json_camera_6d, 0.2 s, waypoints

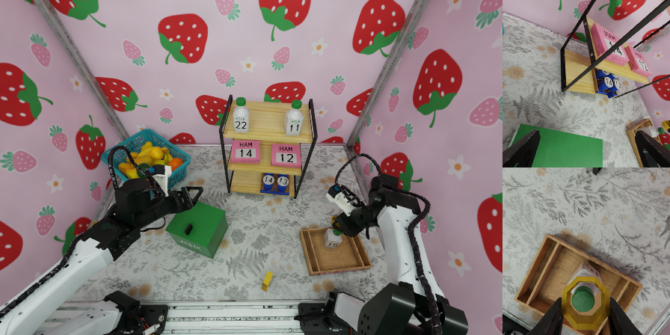R 290 180 687, -22 36 91, 83 -42 37, 40. L -194 78 667, 53 -28 80, 79 -19 -59, 91. Camera 791, 0 -63 -77
{"right": {"position": [0.290, 0.180, 0.687], "rotation": [-0.514, -0.833, 0.206, 0.830, -0.422, 0.366], "gripper": 0.040}, "left": {"position": [-0.194, 0.078, 0.667], "rotation": [-0.318, -0.941, -0.119, 0.785, -0.191, -0.589], "gripper": 0.091}}

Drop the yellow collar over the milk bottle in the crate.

{"right": {"position": [0.289, 0.182, 0.684], "rotation": [-0.526, -0.829, 0.191, 0.823, -0.440, 0.359], "gripper": 0.000}, "left": {"position": [-0.194, 0.078, 0.667], "rotation": [-0.318, -0.941, -0.120, 0.785, -0.190, -0.590], "gripper": 0.091}}
